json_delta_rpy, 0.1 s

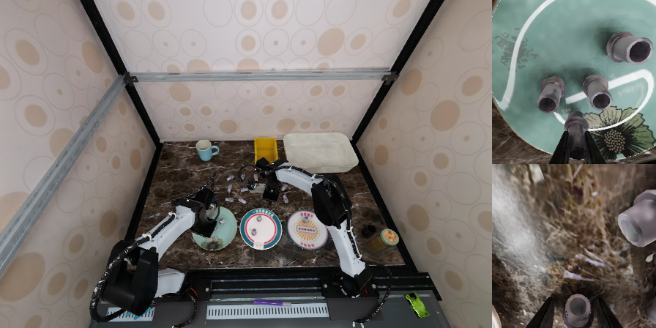R 364 -49 13, 0 0 -100, 95 -31 0, 38. L 203 236 52, 9 -3 -100, -40 -92 -1, 15. Camera -107 76 877, 62 -1 -78, -2 -100 0

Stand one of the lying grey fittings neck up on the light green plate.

{"right": {"grip": 0.42}, "left": {"position": {"x": -1.4, "y": 0.4, "z": -4.7}, "rotation": {"roll": 0.4, "pitch": 1.2, "yaw": 0.0}, "grip": 0.10}}
